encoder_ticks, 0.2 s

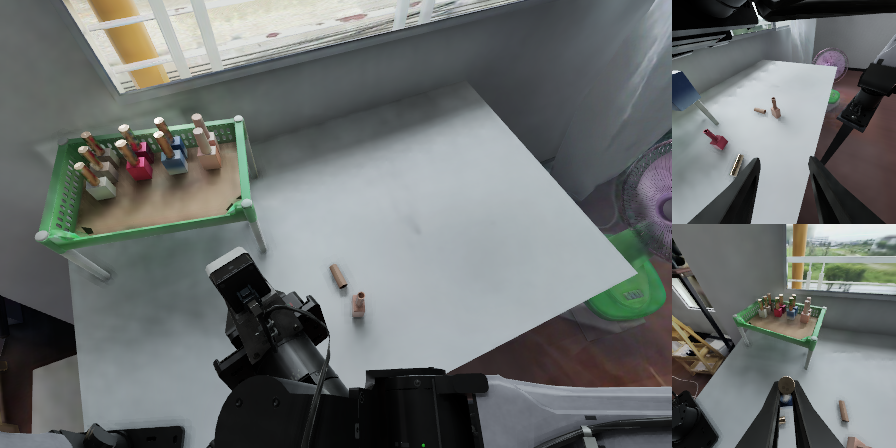R joints 85 83 61 -5 48 22, 155 82 255, 79 53 -32, 55 -83 -3, 14. L joints -124 67 35 -38 -68 -65, 18 49 154, 70 -63 -34, -68 -73 -6, 53. Camera 32 -2 622, 48 -6 -87, -7 -100 3
3016,2989,2741,1991,2594,2301,14,635,2813,2450,1620,1275,1309,53

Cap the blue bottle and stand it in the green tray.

2931,3191,2992,1923,2572,2287,0,632,2815,2468,1550,1245,1259,54
